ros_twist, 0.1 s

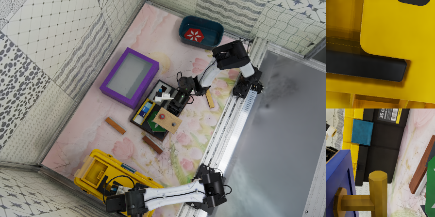R 274 100 108, 11 99 -12, 19 -14 -97, 11. L 214 458 175, 0 -1 -100, 14 -99 1, 37. Camera 158 376 1189, 14 -28 -95, -89 -45 0

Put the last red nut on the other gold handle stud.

right_twist: {linear: {x: 0.000, y: 0.000, z: 0.000}, angular: {x: 0.00, y: 0.00, z: 0.00}}
right_gripper: {position: 0.000}
left_twist: {linear: {x: 0.000, y: 0.000, z: 0.000}, angular: {x: 0.00, y: 0.00, z: 0.00}}
left_gripper: {position: 0.038}
